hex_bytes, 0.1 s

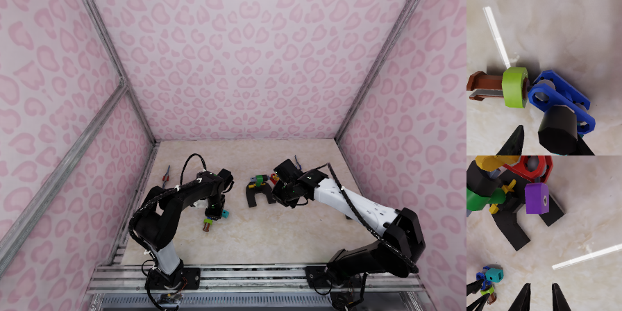R 174 731 396, -22 93 28, 81 34 -48, 20. L -85 826 372, -1 100 -5, 16 5 98, 41. Camera 872, -1 75 66, 100 1 0

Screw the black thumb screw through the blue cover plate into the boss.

800800800800800800CAA8057FE7FF8008008008B8
